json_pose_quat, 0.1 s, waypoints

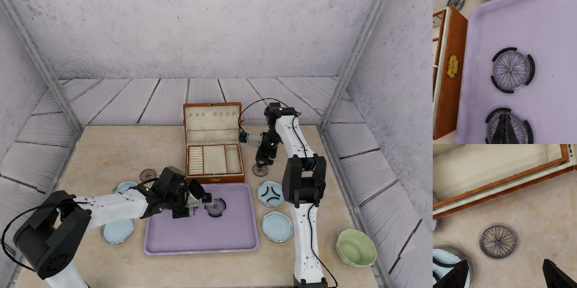R 507 -246 75, 8 19 -98, 96 -28 3, 84. L 310 5 65, 32 -56 -76, -93 -6 -35, 0. Camera -120 -51 869, 66 -2 -75, -1 -100 1
{"right": {"position": [0.507, -0.246, 0.075], "rotation": [0.051, -0.794, -0.599, -0.090], "gripper": 0.084}, "left": {"position": [0.310, 0.005, 0.065], "rotation": [0.082, 0.646, -0.681, 0.335], "gripper": 0.000}}

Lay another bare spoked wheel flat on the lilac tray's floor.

{"right": {"position": [0.497, -0.248, 0.050], "rotation": [0.056, -0.791, -0.606, -0.061]}, "left": {"position": [0.303, 0.006, 0.074], "rotation": [0.107, 0.683, -0.635, 0.345]}}
